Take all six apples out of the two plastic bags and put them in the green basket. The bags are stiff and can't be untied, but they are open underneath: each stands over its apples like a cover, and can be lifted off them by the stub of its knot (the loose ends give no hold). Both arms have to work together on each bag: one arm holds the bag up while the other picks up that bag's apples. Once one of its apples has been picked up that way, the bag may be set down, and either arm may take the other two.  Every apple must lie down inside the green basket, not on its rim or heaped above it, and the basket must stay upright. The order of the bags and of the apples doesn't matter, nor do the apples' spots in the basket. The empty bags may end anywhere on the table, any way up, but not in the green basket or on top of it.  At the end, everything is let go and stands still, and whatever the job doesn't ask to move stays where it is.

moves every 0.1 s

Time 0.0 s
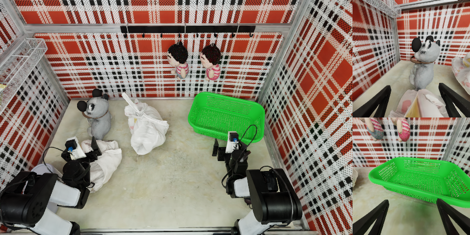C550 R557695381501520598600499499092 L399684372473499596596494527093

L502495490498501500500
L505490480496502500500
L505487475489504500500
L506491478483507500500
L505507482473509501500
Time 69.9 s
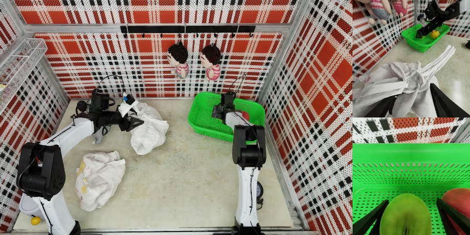C550 R569714437521570568596500470091 L459677398577548541548498412061

R500497501 L519510519501496500500
R500497501 L512507515500495500500
R500497501 L508504512500495501500
R500497501 L503500509500495501460
R499497501 L500499507500496501460
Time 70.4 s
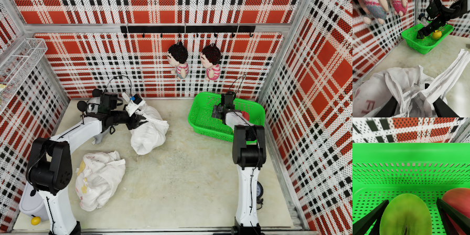C550 R569714437521570568596500470091 L466680403577548542549499413033

R500497501 L498501505500496500460
R500497501 L498502505499496500478
R500497501 L498502504499496500486
R499497501 L497503503499496501486
R500497501 L498504503499497501486
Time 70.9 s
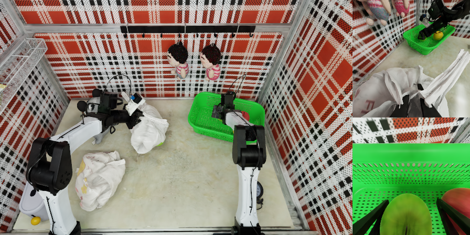C550 R569714437521570568596500470091 L465680404576548544550499414015

R500498501 L499503502
L499503500
R499485498 L499503500
R498471496 L499502500
R498459495 L500502499
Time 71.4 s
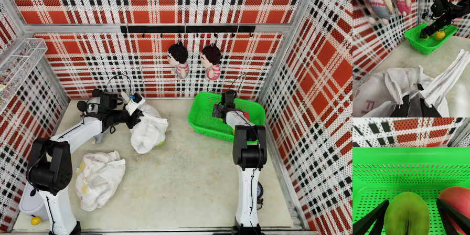C550 R569710436521571567596499471091 L465680404575548545552499414015

R497452495 L500502499
R495454493 L499493498
R493461490 L498483498
R488470485497498500500 L497470497
R483475483495497500500 L497456498
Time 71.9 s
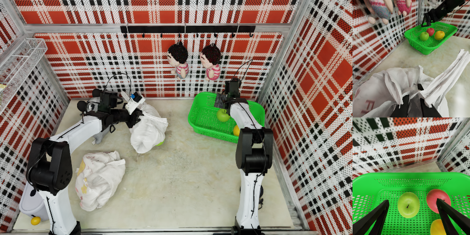C550 R569691435521568570596501471091 L465679404575549544552498415015

R472481479494493499500 L498447497
R465485478494490499500 L498443495
R461491477494488499500 L498444492
R459499475493487499500 L497444490
R459508474491486499500 L496446488499500500490
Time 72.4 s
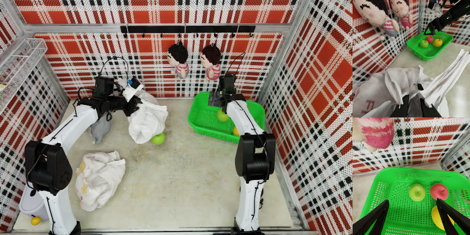C550 R557679427514569571598499481091 L465660406575548546552500415015

R458513474490486499500 L495448487498498500490
R457514475490485499500 L493452484497494500490
R457513475491485499500 L490454481497490500490
R457512475492485499500 L486454477497486500490
R457512474492485499500 L485446473499485499490
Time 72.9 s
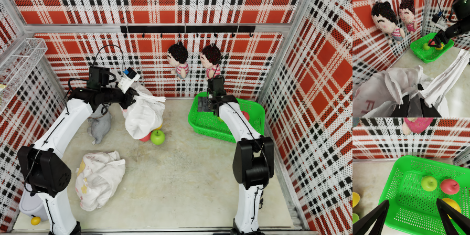C550 R541678418504574568600498497091 L463648404569551551560498420015

R457513475492486499500 L482438471502484499490
R456515475492486499500 L480437471503484498490
R457517476491486498500 L477442470502483499490
R457519475491485498500 L476448470501483499490
R458520476491485498500 L475454468500483499490
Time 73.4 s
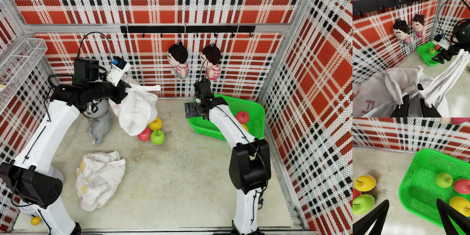C550 R525679411494577563599497514091 L457631397558549565574500433015

R458520476492486499500 L473457466500483499490
R458521476492486499500 L470461463500483499490
R459523475492486499500 L467462462501483499490
R459523475492485498500 L464468461501483499490
R460526475492485498500 L463474460501483499490
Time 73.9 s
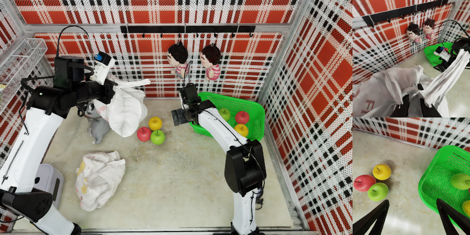C550 R509681403485580558596497529091 L447620387544549575586501449015

R460527475492485498500 L462486461501483499490
R460530475491486498500 L461496462500483499490
R460533475491486497500 L461504465500483499490
R460536475490486497500 L461505469501483499490
R462538477490486497500 L463506473502483499490
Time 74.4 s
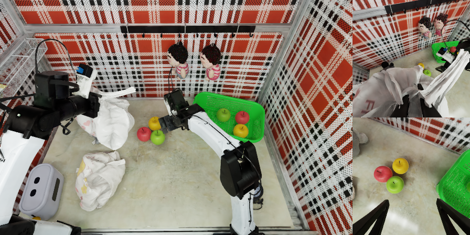C550 R495683395476582553590498544091 L435623374529552580594500465015

R466540480490487496500 L468503478504485498490
R472539484491489496500 L473500483505487498490
R480532489492492497500 L480495489505490498490
R483528491493493498500 L483493491505491498490
R484526492494494498500 L485494491505492498490
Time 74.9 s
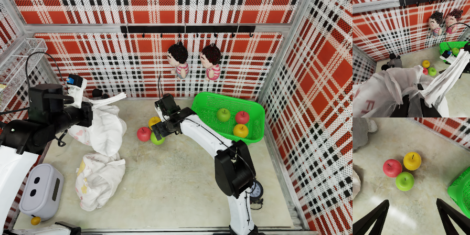C550 R487688391473584546585499552091 L428627369519552583597501477015

R483526492494494498500 L485496490504493499490
R482527491494493498500 L485495489504494499490
R483527492494494498500 L486493490505494499490
R485527492494494497500 L487494490505494498490
R485527493494494497500 L488494490504495498490
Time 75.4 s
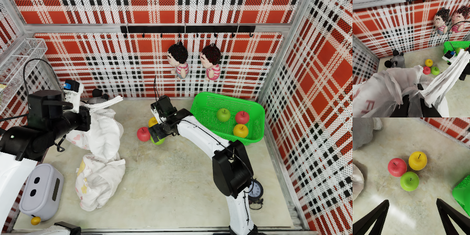C550 R484689389471585545583499556091 L425630367515552584598501482015

R486527493494494497500 L488493491504495498490
R488526494494495498500 L490491493504496499490
R491525494494496498500 L492491494504497499490
R493524495494497498500 L494490494504498499490
R493524495495497497500 L494490494504498499490
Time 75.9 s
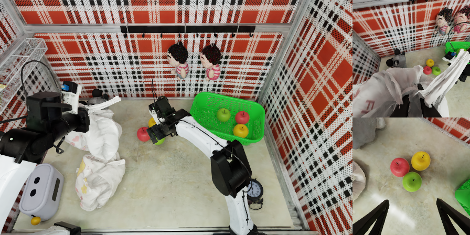C550 R482690388470585543582499558091 L424630367513552585599501485015

R493524495495497497500 L494491494504498499490
R493524496495497497500 L494491494504498499490
R495521496495498498500 L495491495503498499490
R498513497496498499500 L497493497
R499503498 L499497499
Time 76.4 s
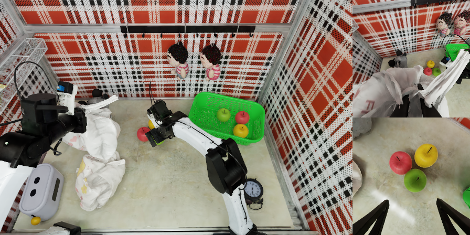C550 R480696387471588538581500559091 L422628365511549586599501486015

R499498500
R500497501
R501498501
hold
hold
hold
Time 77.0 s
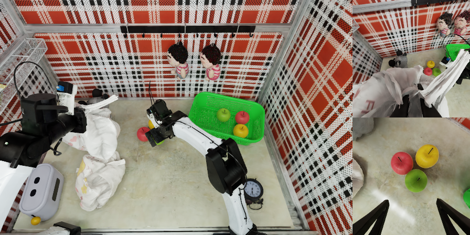C550 R480696387470588538580501560091 L422628365511549586599501487015

R500511506
R500522512
R498533516
R498542520 L500502501
R496543521 L500502501
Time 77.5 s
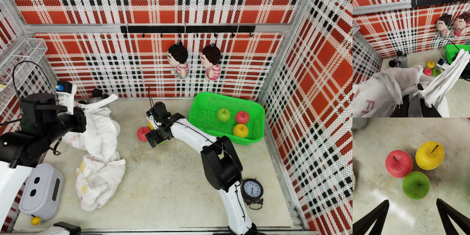C550 R479704390471588537580501561091 L422628365511548587599501487015

R493540521 L500502500
R491533519 L500502500
R490525518503501501500 L500502500
R492514516504501502500 L500502500
R494508514504501502500 L500502500
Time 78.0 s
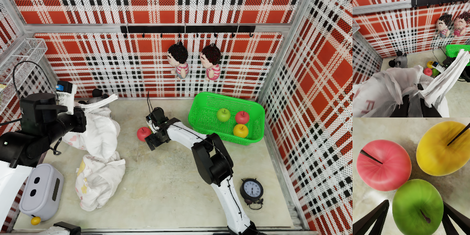C550 R477717394472589536580501561091 L422628365511549587599501487015

R496504511503501502460
R498503509502501501460
R499503506502501501478
R500503505501501500489
R500503505501501500489
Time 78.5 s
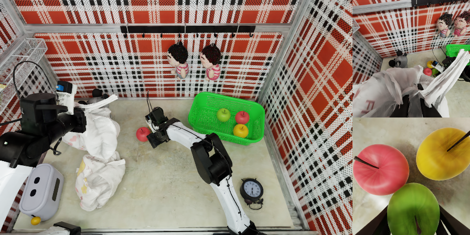C550 R475717396471588537580501561063 L422628365511549587599501487015

R501503505501501500489
R505489503
R508475501
R515454499
R521434498
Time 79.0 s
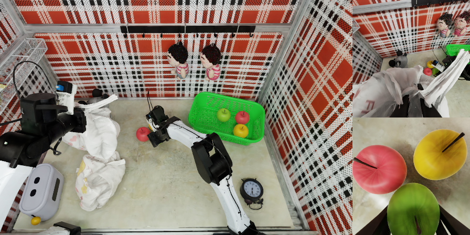C550 R477715396472589536580501560063 L422628365511549587599501487015

R528419498502505501490
R522430498503505502490
R525434497502508501490
R528449495499510500490
R533454496498513499490
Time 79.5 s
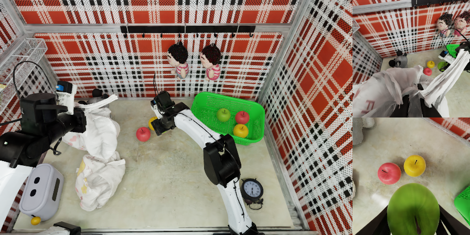C550 R483695398472587540583501556063 L422628365511549587599501487015

R540455498498515499490
R542452499500516499490
R545453500501515500490
R546456499501515500490
R548462500501515500490
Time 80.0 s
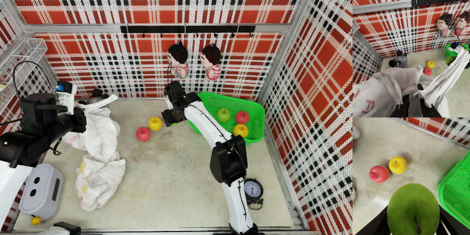C550 R498683402480588542592501540063 L422628365511549587599501487015

R549466501501515500490
R550471500501515500490
R550474500501515500490
R549476501502515500490
R549480500502515500490
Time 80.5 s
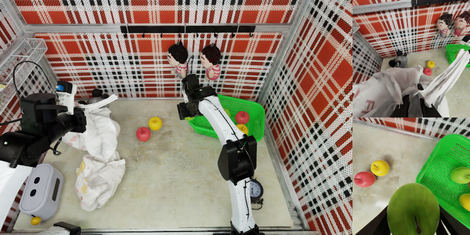C550 R516679406488589544597501524063 L422628365511549587599501487015

R549485500502514499490
R549490499501514499490
R548494500502514499490
R547495501502514500490
R545497502503514500490
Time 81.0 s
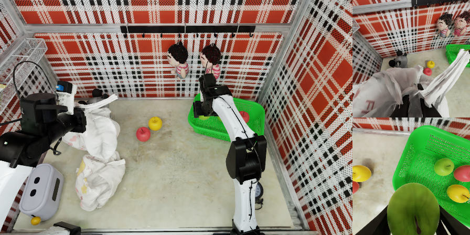C550 R534681408496590544600501507063 L422628365511549587599501487015

R544496504504515500490
R543500504504515500490
R542502504504514499490
R540507504504514499490
R538510504504514499490
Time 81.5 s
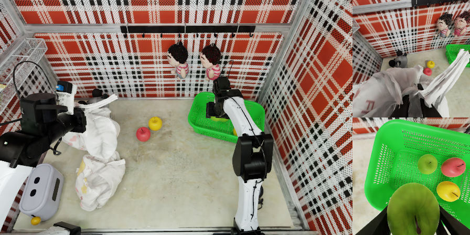C550 R550688410503590543600501491063 L422628365511549587599501487015

R535515504504515499490
R532519505504515499490
R528524505504515499490
R525530505503514499490
R520534505502511499490
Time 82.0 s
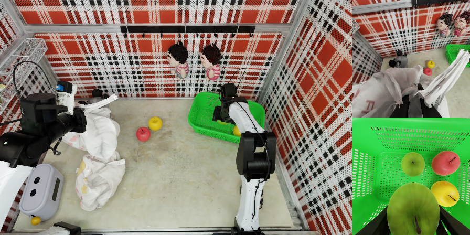C550 R560698412510589544597501476063 L422628365511549587599501487015

R515534504502508499490
R511531503501505499490
R508520502501504499490
R507515503502503499490
R506514501501503499490
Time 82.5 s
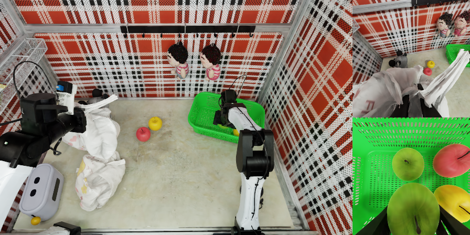C550 R562707414511588545596501473063 L422628365511549587599501487015

R506517498500503498490
R506517497499503498490
R506517496499502499490
R506516497
R505515497
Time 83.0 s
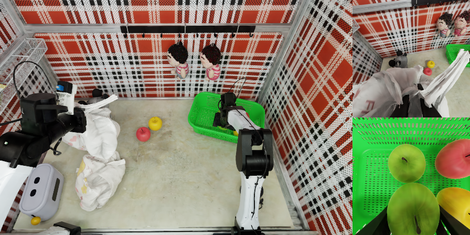C550 R563711414512588546596501473063 L422628365511549586599501487015

R505515497
R504513495498502499530
R504510495498502499530
R504508495498502499520
R504507494
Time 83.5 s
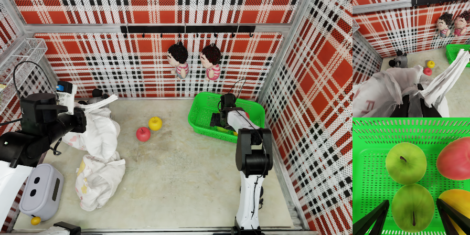C550 R563713415512588546596502472091 L422628365511549586599501487015

R504507494
R504507494
R504507494
R504505495
R503503497
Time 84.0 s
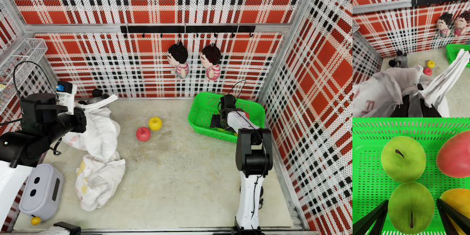C550 R563714413513588545596501471091 L422628365511549586599501487015

R502501499
hold
hold
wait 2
R499477497
R498454495
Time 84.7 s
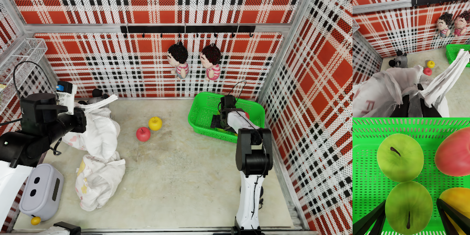C550 R564714412514589543596500471091 L422628365511549586599501487015

R495432493
R492412494504500500500
R492425494504500500500
R484435489504497500500
R473448484502494500500
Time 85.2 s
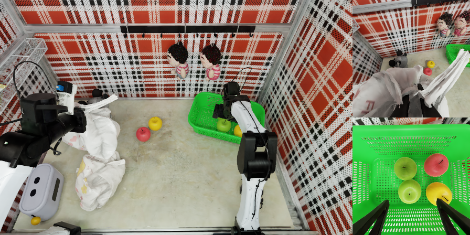C550 R563695412514589544595500470091 L422628365511549586599501487015

R461460481502492500500
R455459484504491500500
R454460486506491501500
R455465485506491501500
R456470485506492501500
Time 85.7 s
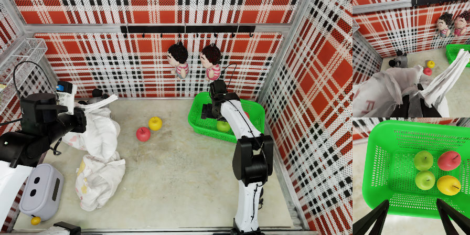C550 R547688407509589545598500481091 L422628365511549586599501487015

R456475484505492501500
R455476485506492501500
R455477486506492501500
R455478488507492501500
R455478490507492502500
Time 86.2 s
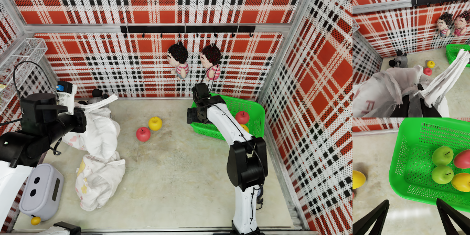C550 R529687402504588547600499492091 L422628365511549586599501487015

R455481492508492502500
R455484493508492502500
R455488494508492502500
R455491494507492502500
R456495496507492503500
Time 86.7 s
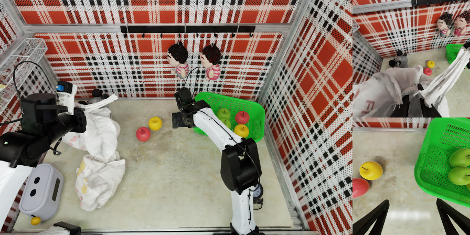C550 R512687399499586551600500504091 L422628365511549586599501487015

R456500496506492502500
R455506496505492502500
R454509496505492501500
R454512496504492501500
R454511496505492501500
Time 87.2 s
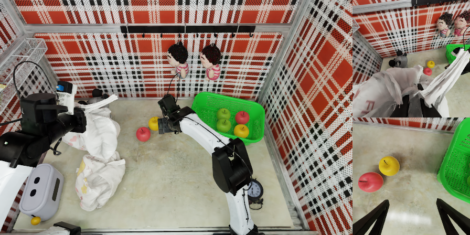C550 R495691396493584553599500515091 L422628365511549586599501487015

R454510497505492502500
R454508497505491502500
R453507498505491503500
R452505499506491503500
R453501500507491503500
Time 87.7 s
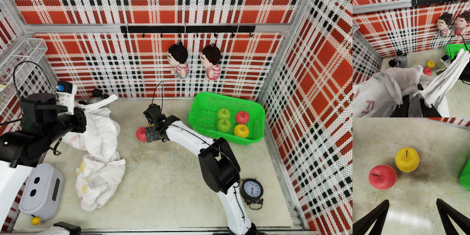C550 R480701393488584552597499525091 L422628365511549586599501487015

R456497501507492503500
R462494502507493503500
R473490504506495503500
R477490503505496503500
R479490503505496503500
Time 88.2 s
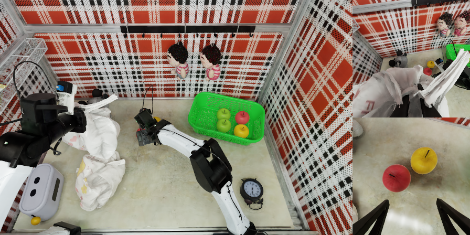C550 R471704392484583554596499530091 L422628365511549586599501487015

R478490502505496502500
R478492500504496502500
R479492500504496502500
R480491500504496502500
R481491501504497502500
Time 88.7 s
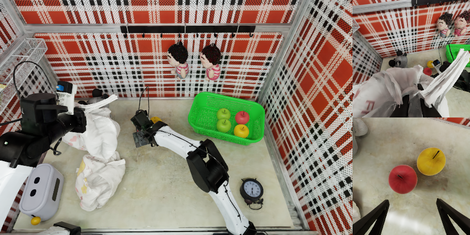C550 R467705392483582554595499532091 L422628365511549586599501487015

R481490501504497502500
R483490501504497502500
R487490501503497502500
R489489501503498502500
R489488502503498502500
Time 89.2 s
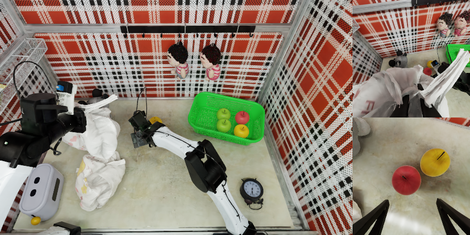C550 R465705392482582554595499533091 L422628365511549586599501487015

R490488501503498502500
R490489501503498502500
R492491500503498502500
R494493500502498501500
R496494501
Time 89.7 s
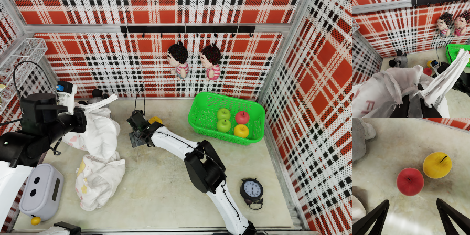C550 R463704392480581556594499534091 L422628365511549586599501487015

R499495501
R500497501
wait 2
R497509508
R493519515
R489529522
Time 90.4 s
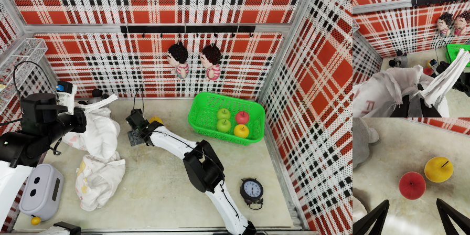C550 R460704394479579557594500535091 L422628365511549586599501487015

R488538524
R493537522
R497529520
R500518516
R500512512
